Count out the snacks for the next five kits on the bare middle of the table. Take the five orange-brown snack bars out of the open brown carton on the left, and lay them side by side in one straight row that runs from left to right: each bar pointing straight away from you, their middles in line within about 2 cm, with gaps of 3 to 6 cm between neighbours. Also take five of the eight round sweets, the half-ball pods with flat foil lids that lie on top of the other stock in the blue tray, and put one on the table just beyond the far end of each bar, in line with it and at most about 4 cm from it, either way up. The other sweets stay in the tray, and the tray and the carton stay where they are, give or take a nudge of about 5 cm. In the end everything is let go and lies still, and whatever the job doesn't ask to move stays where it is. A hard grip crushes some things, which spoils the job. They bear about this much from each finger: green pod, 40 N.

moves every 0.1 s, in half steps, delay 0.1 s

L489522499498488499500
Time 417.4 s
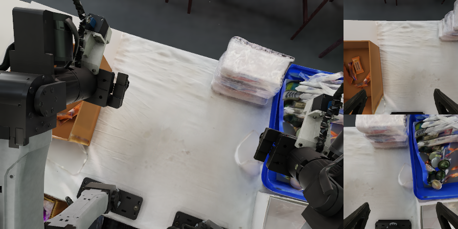C577 R555620260515590541595499467093 L461617295517588545595498468093

L477546498495476497500
L455588495490452494500
L437610498490432494500
L414614502492416492495
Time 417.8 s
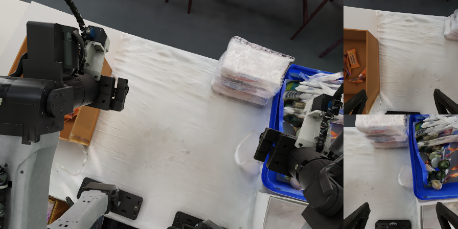C577 R555620260515590541595499467093 L458628293513591540598495480093

L397608509494406491495
L366568510494400493492
L349534507494402493492
L338510504493404496492
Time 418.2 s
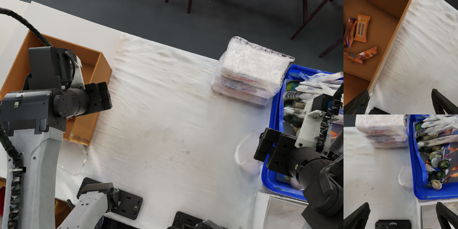C577 R555620260515590541595499467093 L441646292498594534596492528085

L338506497488408495492
L364530494486408493492
L387562488483404492492
L424604485479404491492
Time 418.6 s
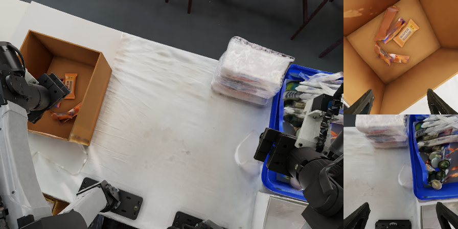C577 R555620260515590541595499467093 L415650292487596524570492571073

L443630486479402491492
L459618486482416494492
L466592488489430499492
L476544494497454503492
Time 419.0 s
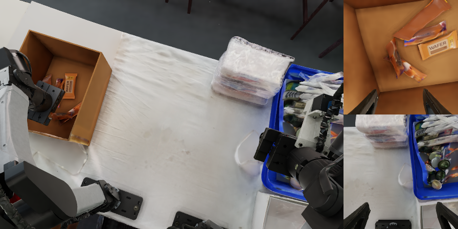C577 R555620260515590541595499467093 L408670291487599506534498594062

L482518494499470504492
L489506490497484503495
L493506487494490502500
L496506485492494502500
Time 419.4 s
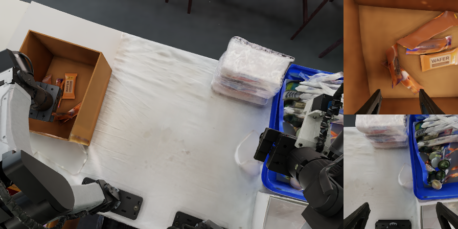C577 R555620260515590541595499467093 L406673293485599507520496598053

L495506483490494501500
L498506484492496500500
L500506485492498500500
L501502489
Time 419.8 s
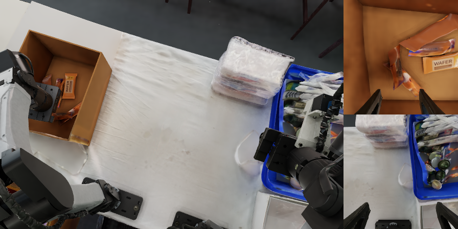C577 R555620260515590541595499467093 L405673292484599505518498598053

L502500493
L503500495
hold
hold
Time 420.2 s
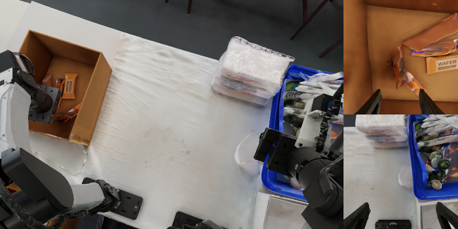C577 R555620260515590541595499467093 L405673290484599503517500598053

hold
hold
L494524502503502503495
L488548501502506508495
L480576501504508514500
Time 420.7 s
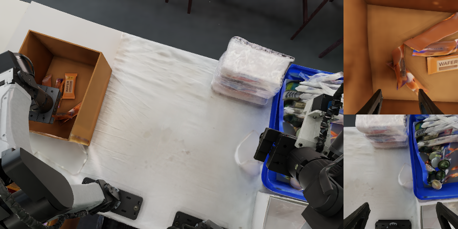C577 R555620260515590540595499467093 L405675290484599502518501598050

L469588508507510517500
L465576517510508516500
L463556526512506515500
L466534530514504513500
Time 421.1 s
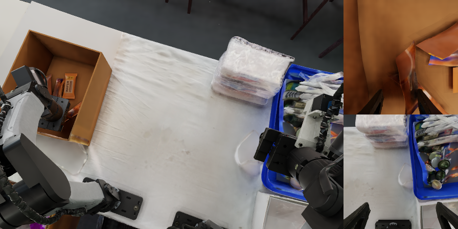C577 R555620260515590540595499467093 L404689287481598500520504598049

L471526524511504510500
L480516518508502506500
L487510512505502505500
L492504508505502505495
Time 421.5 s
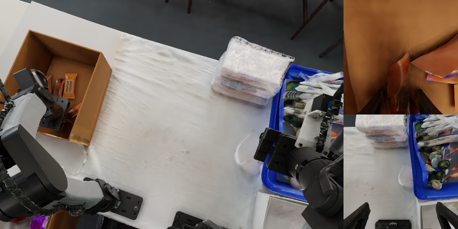C577 R555620260515590540595499467093 L401693289477597503521502598049

L494502508505502503495
L495502505505502503492
L498502507504502501492
L498502507504502501492
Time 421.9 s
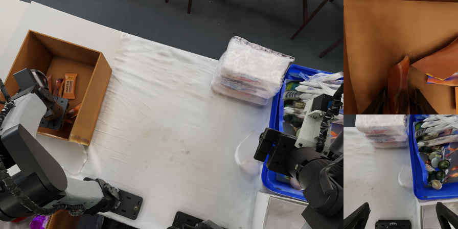C577 R555620260515590540595499467093 L400693289476597503521502598040

L500502506504502499492
L501502504502502499492
L502502499501500498492
L503502497499500498492
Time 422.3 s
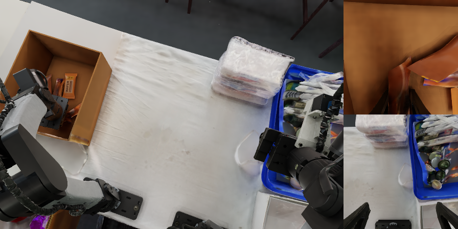C577 R555620260515590540595499467093 L400693291475597505522500598029

L503502497499500498492
L503502497499500498492
L503502497499500498492
L503502497499500498495
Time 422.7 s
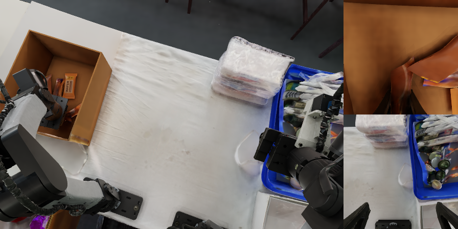C577 R555620260515590540595499467093 L400693291475597506522500598024

L503502497499500498495
L503486497499500498506
L503470497
L502440499
